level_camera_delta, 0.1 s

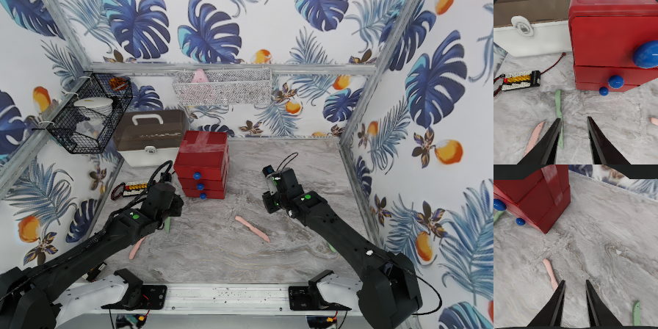R 83 706 419, -30 77 57, 89 0 46, 29. L -270 720 417, -2 66 75, 100 3 -1, 39. Camera 872, 0 78 63, 100 0 0

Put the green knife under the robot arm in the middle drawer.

R500500500500500500501 L475525475487490494501
